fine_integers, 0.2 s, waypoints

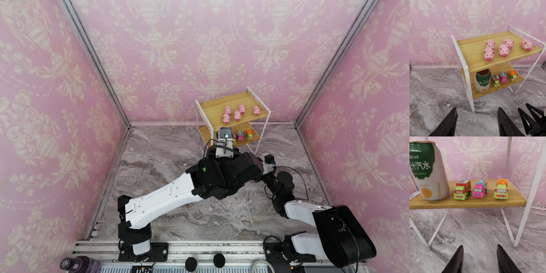R 353 -193 163, 91 40 -12, 40 -92 -4, 41. L 264 -12 403, 94 0 -35, 0 -100 -1, 49. Camera -101 42 906, 63 1 -77, 0 -100 -1
35258,-19336,16306,-21106,-3955,-18625,4059,26377,-1180,40310,-25766,174,-17821,4890

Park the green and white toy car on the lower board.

34091,-19395,17872,-20067,-4408,-19345,4090,26368,-1205,40328,-25774,166,-17820,4980
